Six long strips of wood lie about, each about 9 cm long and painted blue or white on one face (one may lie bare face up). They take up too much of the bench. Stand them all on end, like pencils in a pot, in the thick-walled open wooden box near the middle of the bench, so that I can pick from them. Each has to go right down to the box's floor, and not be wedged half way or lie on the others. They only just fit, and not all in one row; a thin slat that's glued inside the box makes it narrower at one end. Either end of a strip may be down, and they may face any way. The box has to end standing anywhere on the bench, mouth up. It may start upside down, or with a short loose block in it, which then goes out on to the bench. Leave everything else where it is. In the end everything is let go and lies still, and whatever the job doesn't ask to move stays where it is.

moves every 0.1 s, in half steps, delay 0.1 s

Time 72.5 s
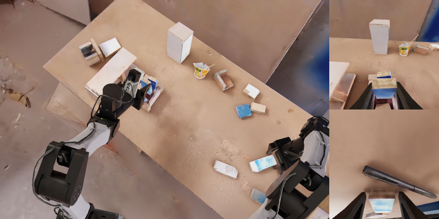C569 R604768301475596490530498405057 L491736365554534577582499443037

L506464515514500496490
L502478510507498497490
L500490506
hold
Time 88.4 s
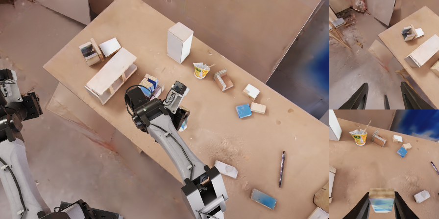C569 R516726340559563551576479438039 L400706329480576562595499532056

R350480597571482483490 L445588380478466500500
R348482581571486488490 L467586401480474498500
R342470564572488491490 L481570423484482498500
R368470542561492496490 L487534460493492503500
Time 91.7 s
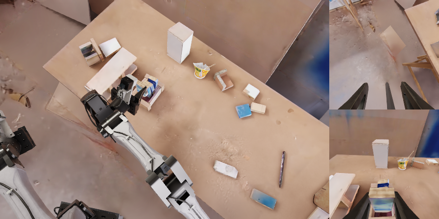C569 R484729361556524579581502442039 L393721309472583548587502549056

R498520510
R499520507
R500516506
R499510503
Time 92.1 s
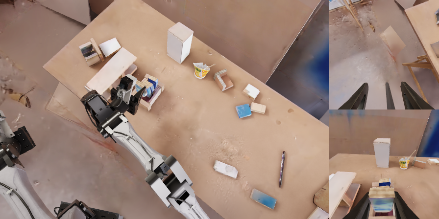C569 R483732362555525580582501443039 L393721309472583548587502549056

hold
hold
R503498501
R503498501
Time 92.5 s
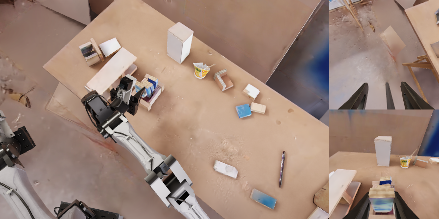C569 R483732362554526580583501444039 L393721309472583548587502549056

R503498501
R503498501
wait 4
R500510500
R500524500497500497490
R500536500496500495490
R500546500493500494490
R500536500496500495490
R500520500
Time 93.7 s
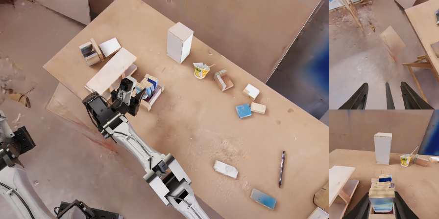C569 R483738363555526579583497444039 L393721309472583548587502549056

R502520499501500502490
R502530499503500503490
R502528499
R500514500
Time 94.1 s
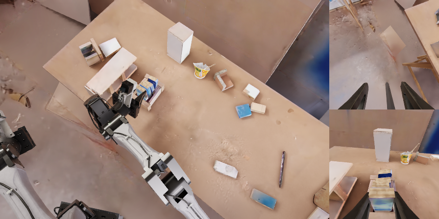C569 R484742362555526579583497444039 L393721309472583548587502549056

R502498514
R506496526
R510496535
R511494541
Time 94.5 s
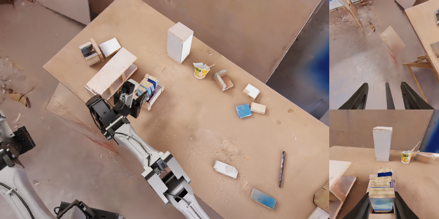C569 R486744365556526579582497443039 L393721309472583548587502549056

R502486530
R494482518
R486488508504498505490
R485494506504498505490
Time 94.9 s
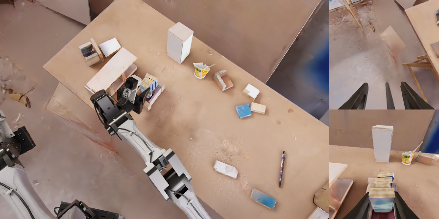C569 R487744368556526579582497443039 L393721309472583548587502549056

R483500507504498505490
R484506504
R484502504
R488502503
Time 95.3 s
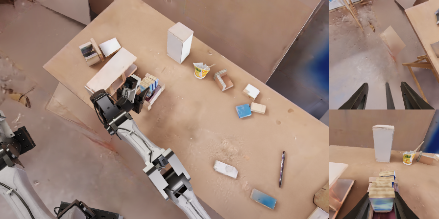C569 R486745368556526579582497443039 L393721309472583548587502549056

R490502502
R490502502
R490502502
R490502502
R491502504
R492502501
R492502501
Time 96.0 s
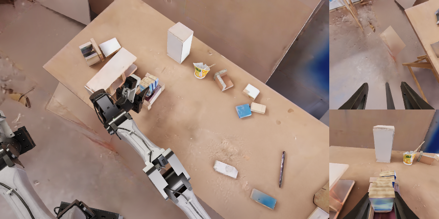C569 R486745369556526579582498443039 L393721309471583548587502549057

R494502500
R496502500
R497502497
R497502497
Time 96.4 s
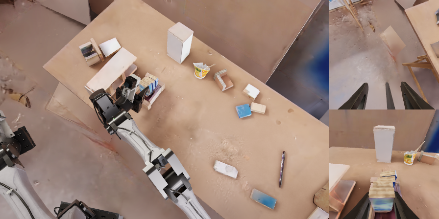C569 R485745369556526579582499443039 L393721309471583548587502549057

R497502497
R497502499
R497502499
R497502497
hold
R497502499
hold
R497502499500500500523
R497504499500500500523
R499502498499500498516
R504496498
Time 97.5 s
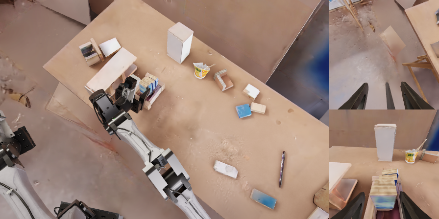C569 R484746369554527580583500444060 L393721309471583548587502549057

R499480477500504494500
R490468454499506492500
R517446463481502480500
R552420480467500468500
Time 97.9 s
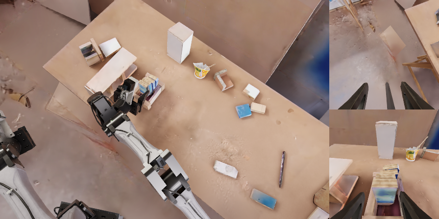C569 R481748365553529579584496445061 L393721309471583548587502549057

R607384507456498462500
R646354523451496460500
R674334522447494461500
R680336511445492462500
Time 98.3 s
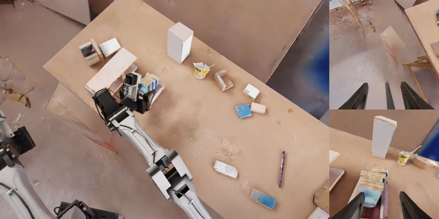C569 R496738368557537573582471451061 L393721309471583548587502549057

R676364485441488462496
R665392465434482461500
R665422448428478463500
R665432439425474466500
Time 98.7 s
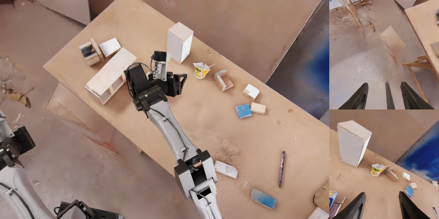C569 R523723368561547563577447465057 L393721309471583548587502549057

R668456430422472470500
R673470427420472470500
R662496415421470477500
R648512408423468482500
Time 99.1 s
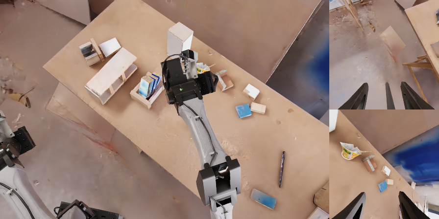C569 R549722359563561548571430496057 L393721309471583548587502549057

R631524389424464490500
R621522380427462496500
R607520368432460503500
R599520363434458508500
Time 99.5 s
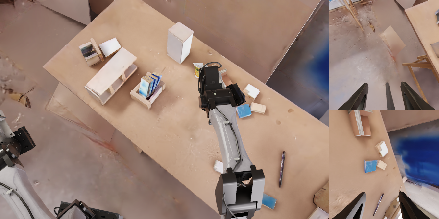C569 R571732342559575529568434532057 L393721309471583548587502549057

R582526353436456514500
R569530350440454518500
R550536340443452524500
R538538337447450529500
